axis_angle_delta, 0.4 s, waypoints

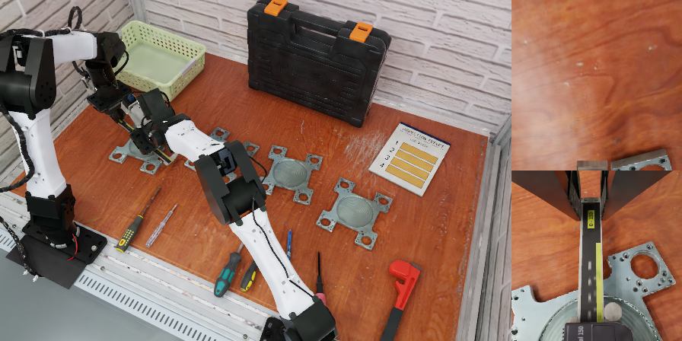R 314 292 41, 22 71 -67, 95 -30 0, 37. L 341 389 44, -1 -1 -100, 95 -30 -1, 16. Camera -236 -295 882, 55 25 -80, 42 -91 0

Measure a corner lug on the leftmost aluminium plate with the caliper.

right position: 0.2 0.0 -2.1; rotation: -0.91 0.34 -0.25 1.3; gripper: 2.1
left position: 0.3 0.2 -2.3; rotation: -0.86 0.37 -0.35 0.8; gripper: 0.0
